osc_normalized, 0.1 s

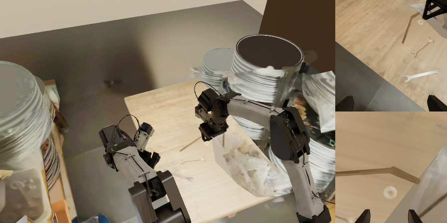R 470 -100 52, 20 4 -98, 22 -98 0, 47. L 414 183 139, 42 -61 -67, -79 -61 5, 91. Camera -154 320 933, 66 -25 -71, -35 -94 1

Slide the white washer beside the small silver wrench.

[0.000, 0.000, 0.000, 0.000, 0.000, 0.000, -0.01, 0.001, -0.002, -0.003, 0.000, 0.000, 0.000, -1.00]
